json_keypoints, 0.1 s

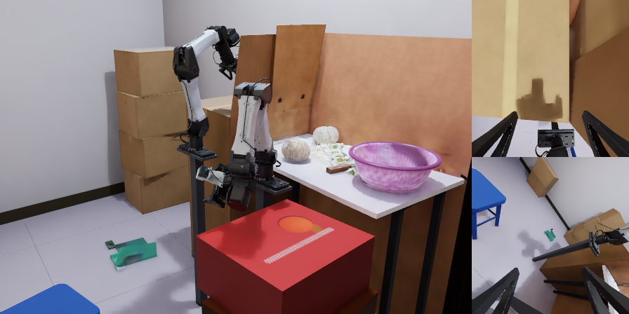R -237 -210 38, -20 89 -41, 59 44 68, 95. L 270 273 314, 47 -2 -88, 1 -100 2, 95. Camera -991 -1301 598, 59 74 -32, 78 -62 0
{"right": {"points": [-212.0, -317.2, 86.4, -270.4, -235.7, -1.0, -202.7, -185.0, 76.4]}, "left": {"points": [213.6, 274.8, 420.2, 270.5, 215.6, 315.6, 269.9, 330.1, 313.2]}}

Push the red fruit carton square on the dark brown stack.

{"right": {"points": [-196.1, -303.2, 99.4, -247.9, -214.4, 15.0, -178.6, -171.4, 95.5]}}
